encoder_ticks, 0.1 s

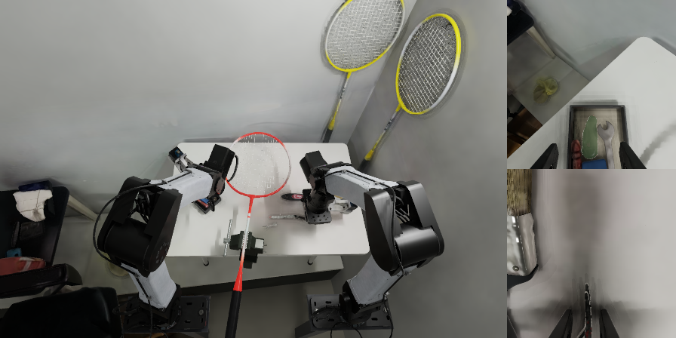R joints 15 98 52 -44 0 101, 259 -162 13, 0 1 -100, -100 -6 0, 24. L joints -22 100 52 -23 -41 -61, 360 210 60, 48 51 -71, 73 -69 0, 54. Camera -98 39 859, 53 -3 -85, -2 -100 3
2217,3157,2638,1544,2048,3201,24,1801,3182,2641,1791,1583,1354,54

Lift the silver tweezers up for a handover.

2217,3157,2638,1544,2048,3201,18,1801,3182,2641,1791,1583,1354,55
